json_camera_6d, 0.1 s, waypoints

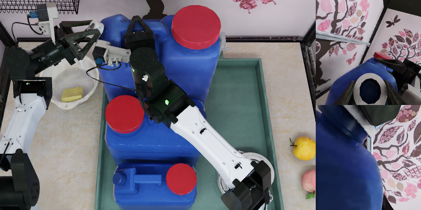R -53 -198 813, -16 -88 44, -2 -45 -89, 26. L -162 -189 814, 87 -49 -3, 32 61 -72, 47. Camera 1076, 0 -41 -91
{"right": {"position": [-0.053, -0.198, 0.813], "rotation": [-0.986, 0.157, -0.052, -0.024, -0.447, -0.894], "gripper": 0.026}, "left": {"position": [-0.162, -0.189, 0.814], "rotation": [-0.371, -0.620, -0.691, 0.323, 0.612, -0.722], "gripper": 0.047}}

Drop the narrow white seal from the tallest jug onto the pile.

{"right": {"position": [-0.052, -0.198, 0.813], "rotation": [-0.986, 0.157, -0.052, -0.024, -0.447, -0.894], "gripper": 0.000}, "left": {"position": [-0.185, -0.197, 0.791], "rotation": [-0.394, -0.573, -0.719, 0.360, 0.623, -0.694], "gripper": 0.003}}
